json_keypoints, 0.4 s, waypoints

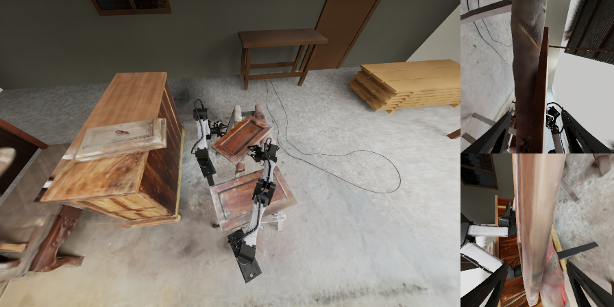R 350 235 793, -34 85 -40, 24 -33 -91, 85. L 287 533 769, 95 -31 -4, 7 8 99, 73. Camera -45 -250 1667, 23 51 -83, 91 -42 0
{"right": {"points": [391.0, 133.1, 840.9, 337.7, 252.7, 840.5, 362.9, 217.8, 745.1]}, "left": {"points": [173.5, 570.0, 773.3, 290.5, 536.1, 814.7, 284.4, 529.1, 722.4]}}

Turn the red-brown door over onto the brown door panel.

{"right": {"points": [380.9, 142.2, 838.6, 324.8, 260.7, 838.9, 351.2, 226.5, 742.7]}, "left": {"points": [183.2, 565.6, 775.3, 298.6, 526.8, 816.7, 293.2, 522.3, 724.6]}}
